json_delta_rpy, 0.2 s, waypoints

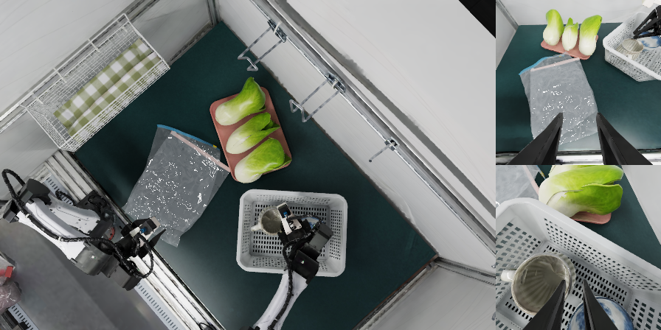R 473 -108 107, 21 58 -79, 96 -27 6, 25. L 157 149 199, 76 -3 -65, -4 -100 -1, 48. Camera 420 9 1398, 6 8 -100, 74 -67 -1

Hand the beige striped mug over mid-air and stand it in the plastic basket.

{"right": {"position": {"x": -34.3, "y": -22.9, "z": 60.0}, "rotation": {"roll": 1.0, "pitch": -0.5, "yaw": 0.8}}, "left": {"position": {"x": 0.2, "y": 1.1, "z": -0.8}, "rotation": {"roll": -0.1, "pitch": 0.2, "yaw": -0.5}, "grip": 0.52}}
